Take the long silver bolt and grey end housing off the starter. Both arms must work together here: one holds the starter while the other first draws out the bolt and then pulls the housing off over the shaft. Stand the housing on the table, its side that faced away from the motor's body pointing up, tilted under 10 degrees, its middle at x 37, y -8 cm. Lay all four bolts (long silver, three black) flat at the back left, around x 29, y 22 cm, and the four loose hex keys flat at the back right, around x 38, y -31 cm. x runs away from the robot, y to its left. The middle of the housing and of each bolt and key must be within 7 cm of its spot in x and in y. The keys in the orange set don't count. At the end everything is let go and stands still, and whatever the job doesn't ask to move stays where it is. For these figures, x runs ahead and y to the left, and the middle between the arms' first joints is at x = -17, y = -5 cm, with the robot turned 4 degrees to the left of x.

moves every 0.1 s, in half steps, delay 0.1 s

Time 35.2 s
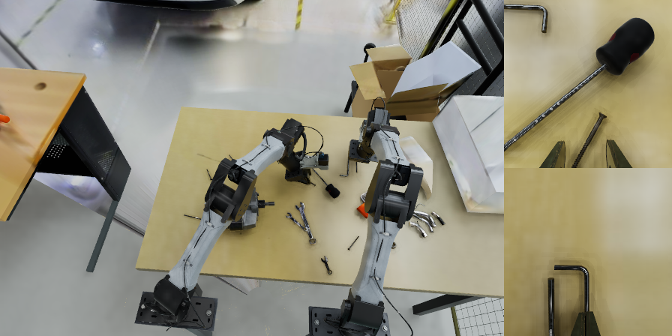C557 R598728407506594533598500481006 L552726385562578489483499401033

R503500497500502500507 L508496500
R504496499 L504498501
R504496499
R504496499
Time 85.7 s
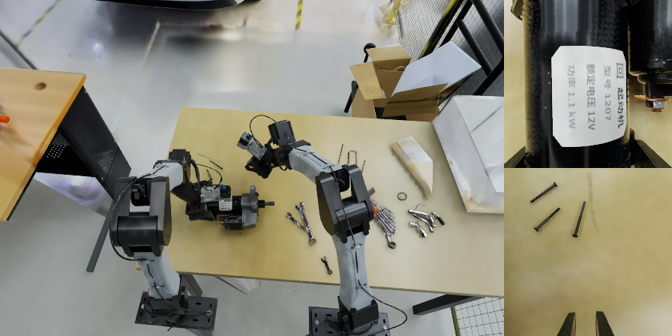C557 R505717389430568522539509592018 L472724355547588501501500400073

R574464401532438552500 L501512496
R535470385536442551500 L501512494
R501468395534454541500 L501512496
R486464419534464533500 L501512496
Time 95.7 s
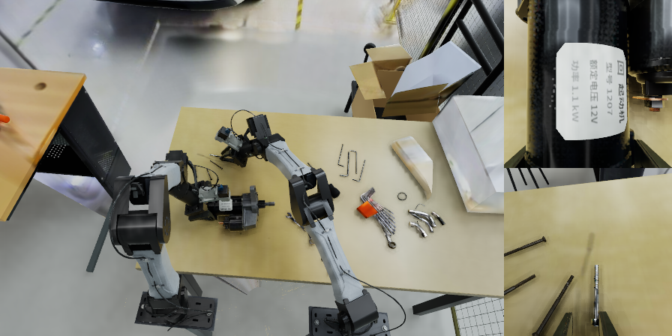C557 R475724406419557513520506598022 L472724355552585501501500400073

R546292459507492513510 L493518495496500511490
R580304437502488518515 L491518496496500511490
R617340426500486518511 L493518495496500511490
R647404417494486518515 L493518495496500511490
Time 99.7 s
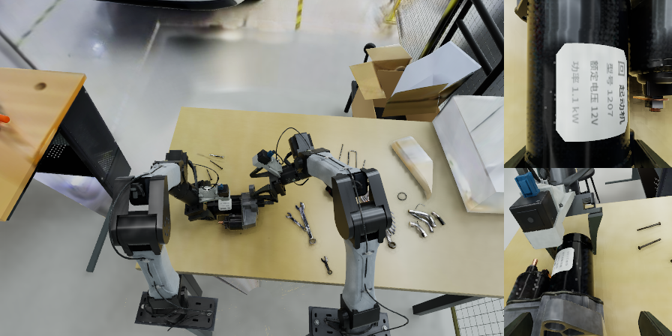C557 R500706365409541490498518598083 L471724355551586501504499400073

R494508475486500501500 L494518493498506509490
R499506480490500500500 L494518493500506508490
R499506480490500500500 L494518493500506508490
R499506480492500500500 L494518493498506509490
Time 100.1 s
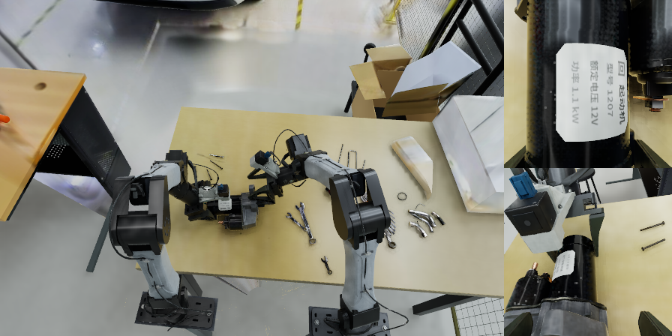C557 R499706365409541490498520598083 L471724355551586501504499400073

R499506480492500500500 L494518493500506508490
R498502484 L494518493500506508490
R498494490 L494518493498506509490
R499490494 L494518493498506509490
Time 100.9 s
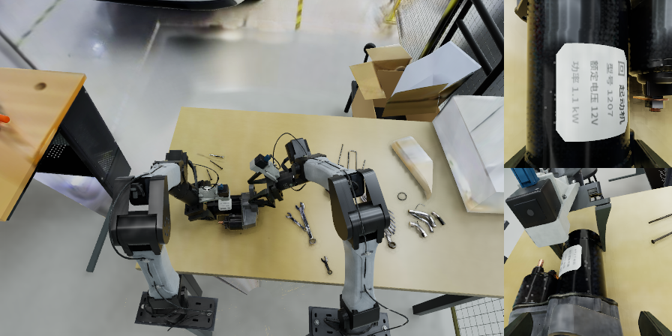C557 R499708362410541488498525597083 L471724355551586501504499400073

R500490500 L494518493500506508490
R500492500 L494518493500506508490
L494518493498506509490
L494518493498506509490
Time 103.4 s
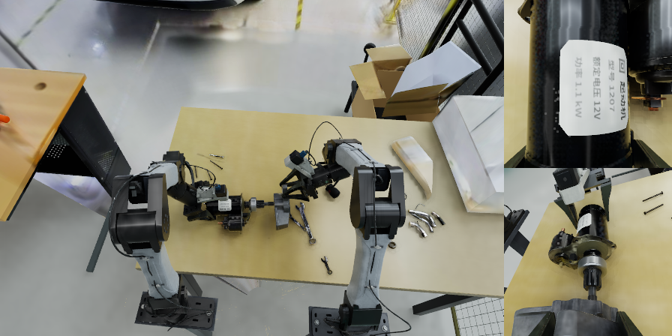C557 R526703361410541486498528596048 L471725355552585501502500400073

R510504518511498504490 L496516493497502513490
R505502515505500503490 L496516493498502511490
R505502515 L496516493498504509490
R505502515 L498516492498504509490
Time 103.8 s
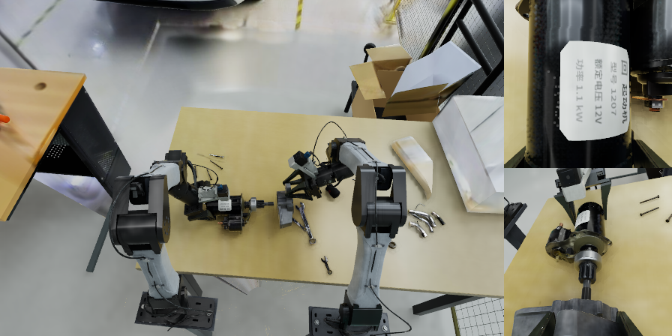C557 R527703362410541486496523597048 L471725355551586501503500400072

R505502513 L496516493498504509490
R504500509 L496516493498504509490
R503498505 L496516493498504509490
R501496504 L496516493498504509490
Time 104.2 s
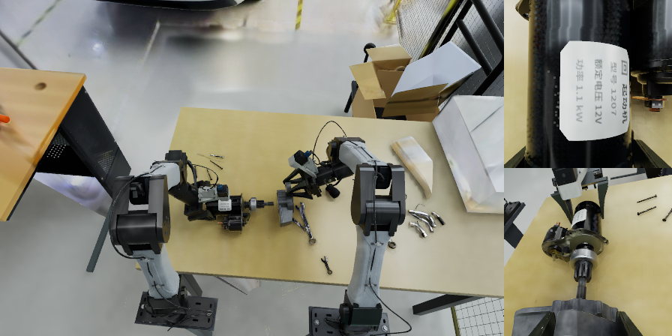C557 R527704363410541487496523597048 L471725355551586501503500400072

R500496502 L496516493498504509490
R498496502 L496516493498504509490
L496516493498504509490
L496516493498504509490
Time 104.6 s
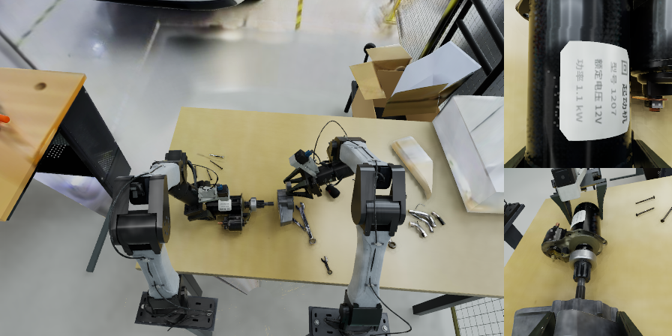C557 R527704363409540487496523597048 L471725355551586501503500400072

L496516493498504509490
L496516493498504509490
R504500507484508493490 L496516493498504509490
R507500513468518485490 L496516493498504509490
R513502522443530474490 L496516493498502509490
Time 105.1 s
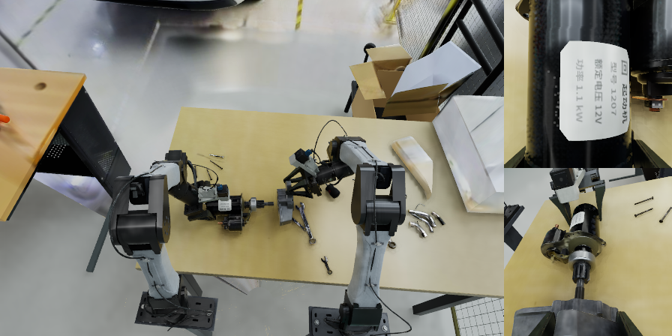C557 R527703364409540488499528596048 L471725355551586501503500400072

R520504526424538464490 L496516493498502509490
R523502530415546458490 L496516493498504509521
R525508527405550454490 L496516493498504509521
R526510525405558454490 L496516493498504509518
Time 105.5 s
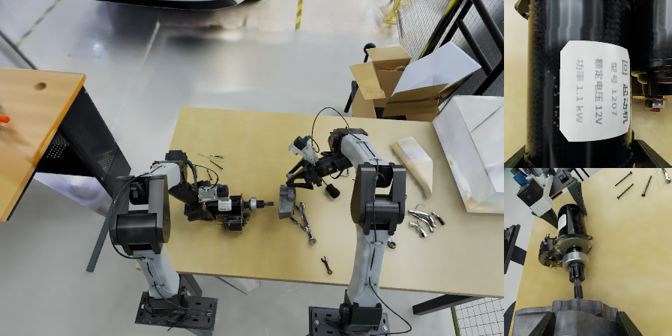C557 R530701370415550488523558578048 L471726355549587500501499400092

R527510527409562453490 L497508497
R526508525409566451490
R525508527411568451490
R525518527416574454490 L486474501
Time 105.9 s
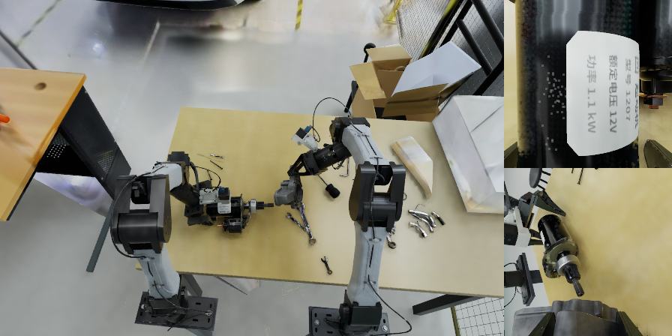C557 R533700375423562488555575536048 L470727354547588499501499400092

R525526527422580454490 L473446500
R525528527424582454490 L459412507
R524528532426584453490 L447384526514500499500
R522528534433588456490 L441372530520500499500
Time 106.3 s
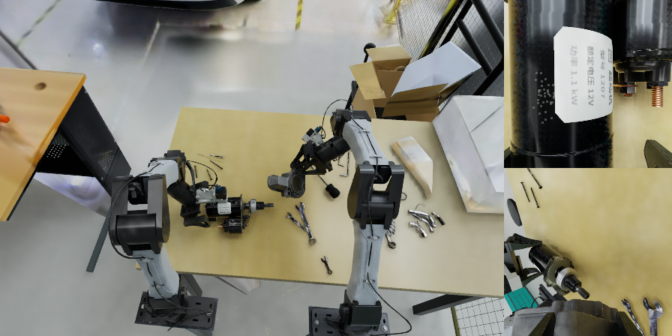C557 R538702380432573491573566483048 L466719351548587492502490400092

R519528529435590459490 L443372527521502501500
R517526529440594460490 L447400526521504501500
R516524535446596461490 L448426524521504501500
R518528535448598462490 L463452517517504502500
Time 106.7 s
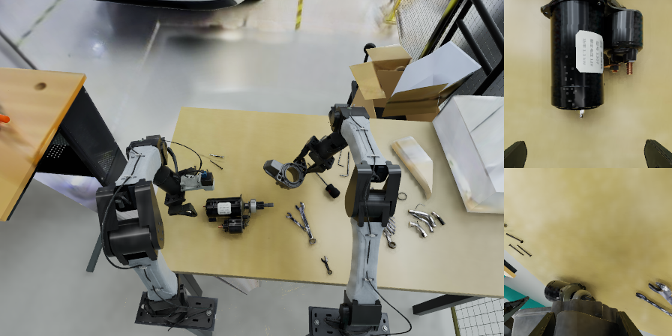C557 R541705384442581494563540433048 L459705353548587495502493400092

R518532535453600464490 L476466514515504503500
R521538536458602467490 L486472511513502501500
R521542536462604468490 L488472511511502502500
R519540529466596469490 L489472513511500502500
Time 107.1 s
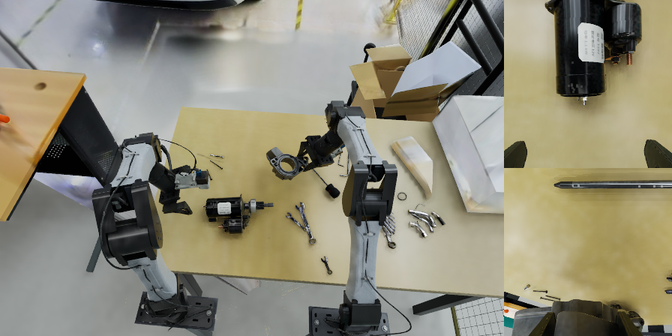C557 R543710390453588502526516405048 L457704353548588496500495400092

R516542517467588473490 L489472513511500502500
R512552508474562477490 L490476510510500500500
R512560506483540481490 L495482505506500501500
R510562498488522484490 L498490502
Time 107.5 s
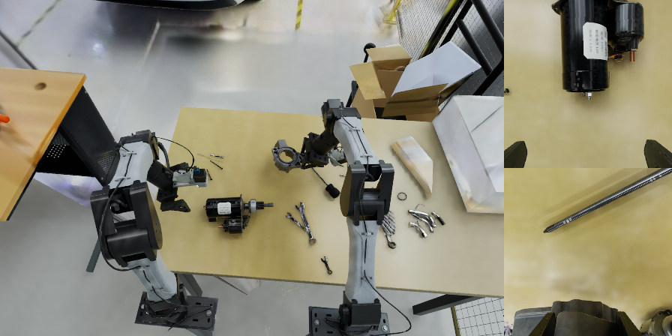C557 R544714394460591505491502400048 L456701355547588499500499400092

R507558494493510485490 L500496502
R505552493495504487490
R505546495499500488490
R503536495499500488490
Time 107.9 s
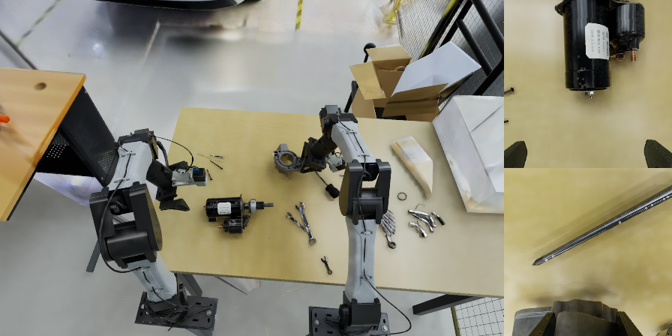C557 R545721394461592505487499401048 L456701355547588500500500400092

R505528493499498488490
R503520495499498488529
R503518495501498487529
R503518495501498487523
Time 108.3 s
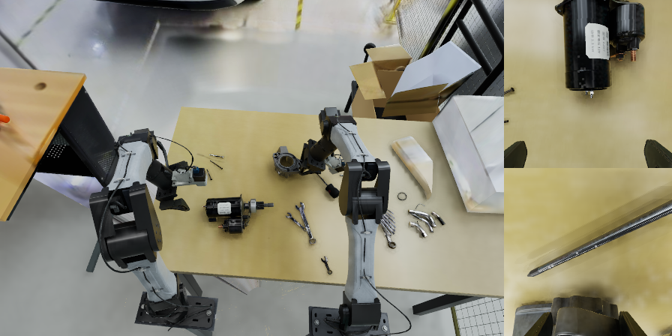C557 R545722394461592504486499401075 L456701355547588500500500400092

R505518495499498486500
R508516490497498486500
R509512494499500488500
R520484498500500490500
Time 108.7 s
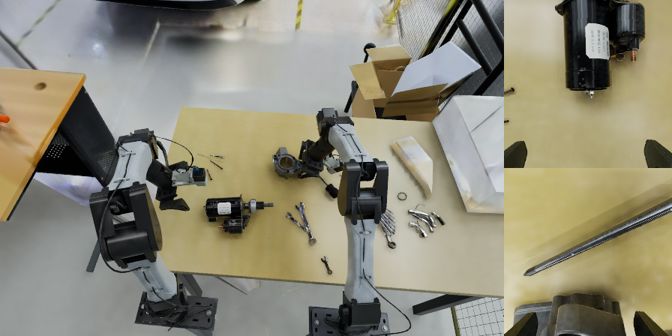C557 R544724393463593504488499401076 L456701355547588500500500400092

R525450502501500494500
R533408501
R540380503512500499500
R540392497514500499500
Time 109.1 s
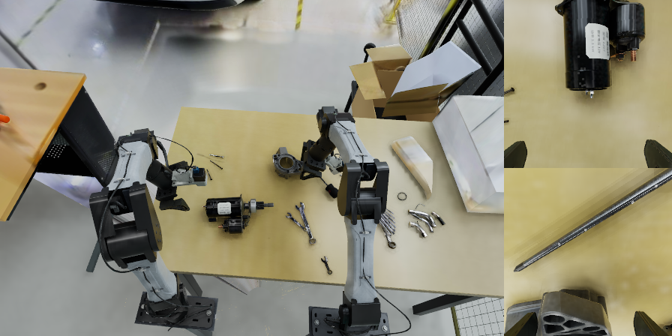C557 R546718389465594497488492401076 L456701355547588500500500400092

R540396497518500500500
R528418506518498500500
R518442506513498501500
R514464507510498500500
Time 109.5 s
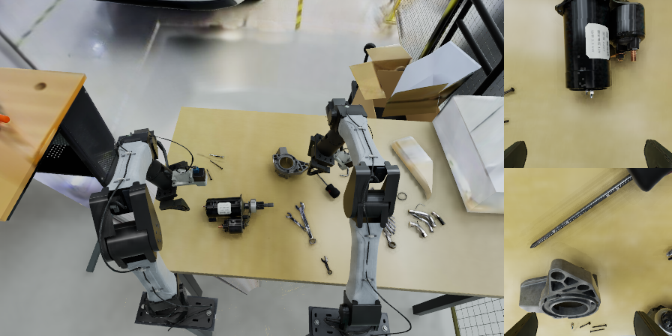C557 R549709388465594501487496401076 L456701355547588500500500400092

R512468509510498500500
R513468511510498500500
R513468511510500500500
R512468509510500500500
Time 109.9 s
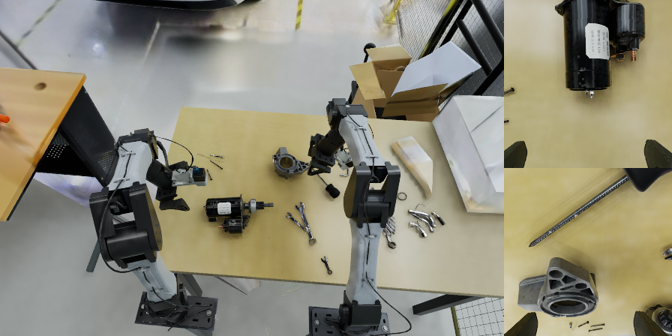C557 R550708388465594501488497401076 L456701355547588500500500400092

R510476506508500500500
R505480505
R501488504
hold
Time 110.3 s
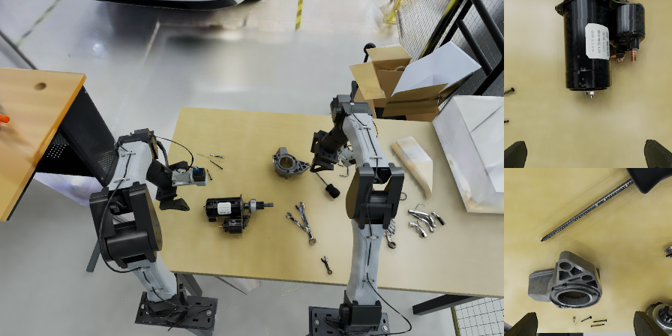C557 R551704389465594505488500401076 L456701355547588500500500400092

hold
hold
hold
hold
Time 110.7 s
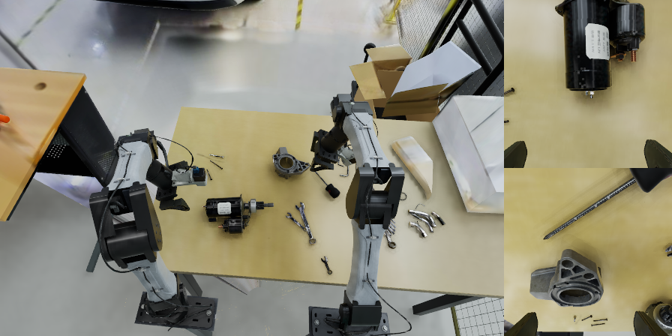C557 R551704389465594505488501401076 L456701355547588500500500400092

hold
hold
hold
hold
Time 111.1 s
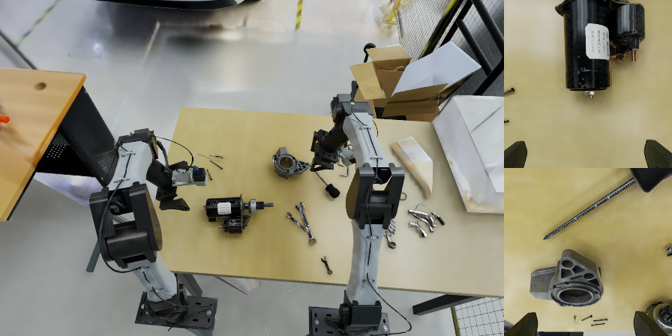C557 R551704389465594505488501401076 L456701355547588500500500400092

hold
hold
hold
hold
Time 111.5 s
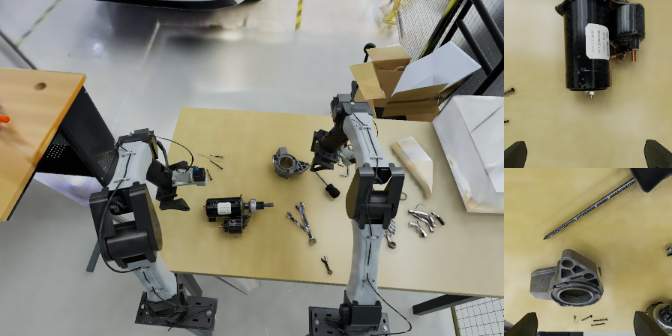C557 R551704389465594505488501401076 L456701355547588500500500400092

done
